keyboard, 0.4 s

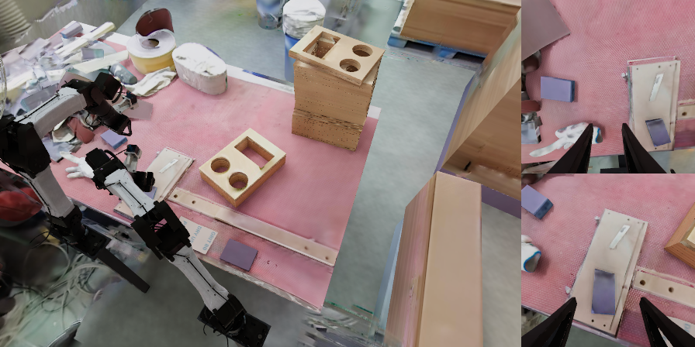R -416 904 575, 5 84 54, 99 0 -11, 84. L -505 867 768, 11 97 20, 85 1 -52, 40. Camera 1016, 0 83 56, 100 0 0

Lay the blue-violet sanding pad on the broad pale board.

-
